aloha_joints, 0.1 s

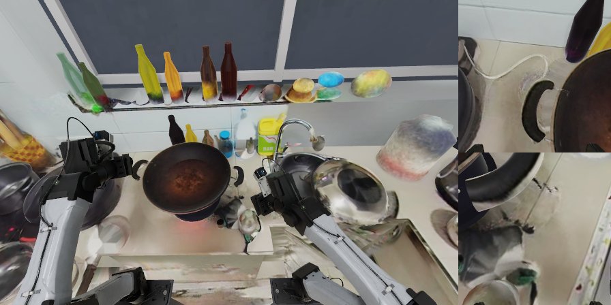R joints 26 56 49 -39 1 -2, 264 -154 189, 63 29 -72, 45 -89 4, 70. L joints 10 65 79 -50 1 0, 324 335 326, 80 12 -59, 16 -99 1, 70. Camera -104 -49 812, 69 1 -72, -1 -100 -3
[0.177, 1.140, 1.373, -0.869, 0.014, 0.003, 0.76, 0.456, 0.986, 0.858, -0.675, 0.020, -0.035, 0.76]

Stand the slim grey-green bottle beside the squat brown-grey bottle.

[0.177, 1.140, 1.373, -0.869, 0.014, 0.003, 0.76, 0.525, 0.867, 0.809, -0.752, -0.019, -0.037, 0.77]
